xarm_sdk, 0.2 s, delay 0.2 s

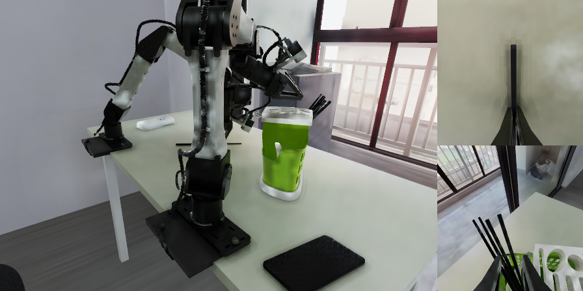R 355 -235 225, 66 -60 -45, -71 -69 -13, 25. L 311 48 13, -1 1 -100, -55 -83 0, 5. Camera -265 -705 362, 56 75 -36, 80 -60 0
right.set_servo_cartesian([354.7, -234.8, 224.9, -164.0, -62.1, -60.1])
right.set_gripper_position(227)
left.set_servo_cartesian([310.6, 48.2, 13.1, 180.0, 0.6, -33.5])
left.set_gripper_position(46)

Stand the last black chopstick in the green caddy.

right.set_servo_cartesian([354.0, -236.8, 264.8, -164.5, -62.0, -59.6])
right.set_gripper_position(230)
left.set_servo_cartesian([333.4, 26.6, 57.0, 179.3, -4.2, -33.5])
left.set_gripper_position(0)
